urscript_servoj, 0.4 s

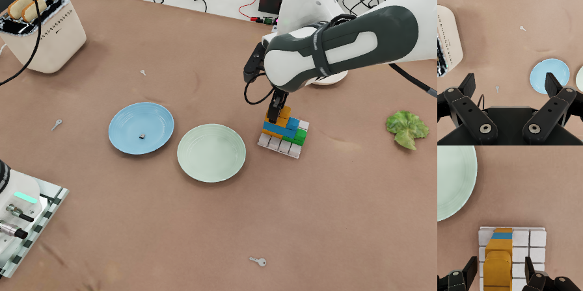R joints 47 27 -1 -109 -1 136 -38, 437 -69 110, 0 0 -100, 99 -10 0, 62. L joints 2 -2 -3 -97 -1 96 3, 549 496 457, 0 0 -100, -9 -100 0, 88. Camera -98 -70 719, 52 17 -84, 31 -95 0
servoj([0.8144, 0.4636, -0.0095, -1.8964, -0.0130, 2.3661, -0.6578]) # right
rq_move(76) # right
servoj([0.0286, -0.0337, -0.0594, -1.6939, -0.0118, 1.6672, 0.0453]) # left
rq_move(0) # left

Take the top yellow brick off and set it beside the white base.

servoj([0.8141, 0.4594, -0.0107, -1.8997, -0.0207, 2.3592, -0.6557]) # right
